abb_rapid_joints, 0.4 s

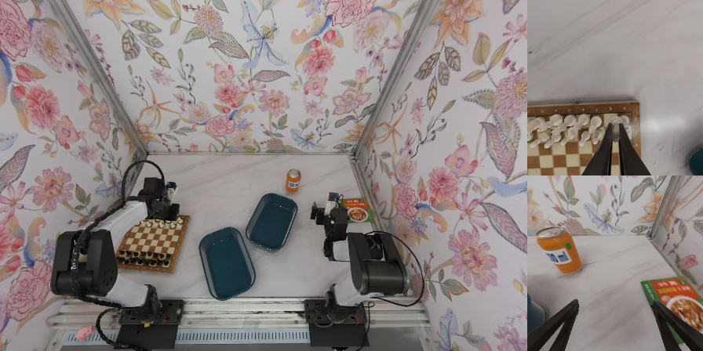R joints -2 89 16 53 4 -1, 369 -328 89, 94 -10 -34, -9 -99 4, 95. L joints 1 88 52 -31 4 7, 340 300 70, 40 -6 -92, -12 -99 1, 10. Camera -120 -60 882, 63 -1 -77, 0 -100 1
T_ROB_R: MoveAbsJ [-2.0,88.5,15.6,52.6,3.9,-0.6], vmax, fine, tool0;
T_ROB_R: g_MoveTo 94.6;
T_ROB_L: MoveAbsJ [1.2,88.0,52.1,-30.9,3.8,7.1], vmax, fine, tool0;
T_ROB_L: g_MoveTo 9.5;

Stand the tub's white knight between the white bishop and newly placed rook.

T_ROB_L: MoveAbsJ [1.8,87.4,51.5,-30.6,2.4,6.6], vmax, fine, tool0;
T_ROB_L: g_MoveTo 6.2;
